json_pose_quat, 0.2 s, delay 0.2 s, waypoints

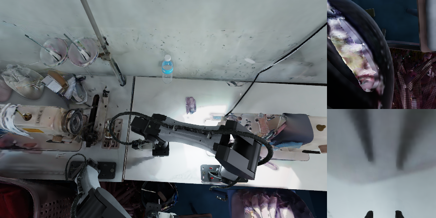R 86 -13 42, -19 -5 -98, 98 4 -19, 22. L -165 19 -116, 14 0 -99, -98 13 -13, 6. Camera -21 -18 782, 38 0 -93, 2 -100 1
{"right": {"position": [0.086, -0.013, 0.042], "rotation": [0.050, -0.689, -0.718, 0.085], "gripper": 0.022}, "left": {"position": [-0.165, 0.019, -0.116], "rotation": [0.050, -0.659, 0.749, -0.046], "gripper": 0.006}}

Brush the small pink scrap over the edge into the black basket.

{"right": {"position": [0.142, -0.030, 0.052], "rotation": [0.039, -0.721, -0.689, 0.063]}, "left": {"position": [-0.165, 0.020, -0.116], "rotation": [0.051, -0.657, 0.751, -0.047], "gripper": 0.000}}
